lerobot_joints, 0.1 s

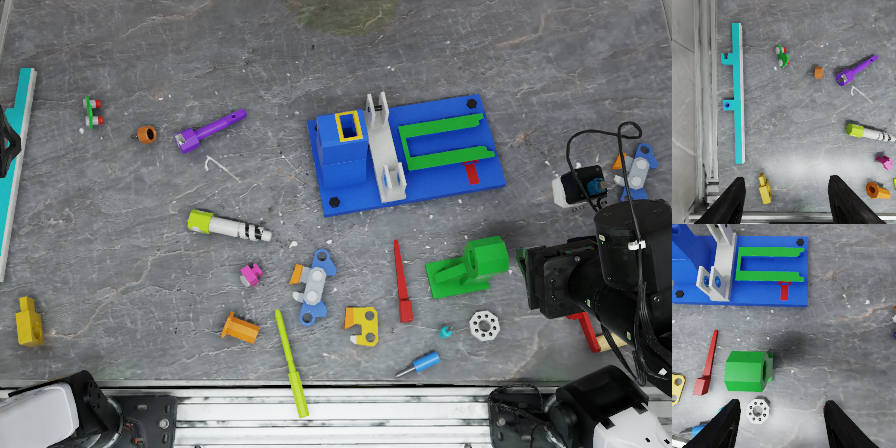R joints 22 37 42 -58 5 9, 185 -247 173, 57 14 -81, 21 -98 -3, 61. L joints 16 75 87 -79 6 14, 275 366 267, 40 0 -91, 1 -100 0, 60. Camera 3 6 815, 32 -1 -95, -1 -100 1
{"right_j1.pos": 21.9, "right_j2.pos": 37.3, "right_j3.pos": 42.1, "right_j4.pos": -58.3, "right_j5.pos": 4.9, "right_j6.pos": 8.8, "right_grip.pos": 65, "left_j1.pos": 15.6, "left_j2.pos": 75.2, "left_j3.pos": 86.6, "left_j4.pos": -78.9, "left_j5.pos": 5.9, "left_j6.pos": 13.9, "left_grip.pos": 64}

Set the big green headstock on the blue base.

{"right_j1.pos": 40.3, "right_j2.pos": 32.0, "right_j3.pos": 34.3, "right_j4.pos": -54.8, "right_j5.pos": 19.4, "right_j6.pos": 24.7, "right_grip.pos": 64, "left_j1.pos": 15.6, "left_j2.pos": 75.2, "left_j3.pos": 86.6, "left_j4.pos": -78.8, "left_j5.pos": 5.9, "left_j6.pos": 13.9, "left_grip.pos": 64}
